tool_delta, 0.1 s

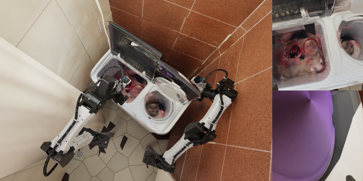R 348 836 251, -55 71 43, 68 8 73, 51. L -70 754 224, 48 77 41, 65 0 -76, 94. Camera 1392, 0 96 28, 100 0 0

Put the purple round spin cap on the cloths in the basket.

R510499511504512488499 L500500500500500500501
